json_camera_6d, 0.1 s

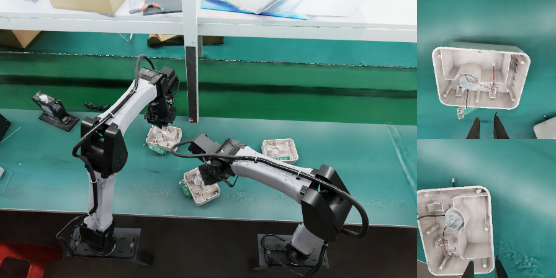R 15 126 837, -11 32 94, 92 -32 22, 17. L -170 -46 919, -2 51 86, 98 17 -7, 12. Camera 884, 1 -51 -86
{"right": {"position": [0.015, 0.126, 0.837], "rotation": [-0.369, -0.893, 0.260, 0.923, -0.317, 0.219], "gripper": 0.017}, "left": {"position": [-0.170, -0.046, 0.919], "rotation": [0.182, -0.841, 0.510, 0.983, 0.168, -0.074], "gripper": 0.012}}

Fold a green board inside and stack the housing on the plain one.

{"right": {"position": [0.019, 0.123, 0.842], "rotation": [-0.368, -0.894, 0.257, 0.924, -0.321, 0.209], "gripper": 0.018}, "left": {"position": [-0.169, -0.045, 0.921], "rotation": [0.182, -0.839, 0.513, 0.983, 0.168, -0.073], "gripper": 0.011}}
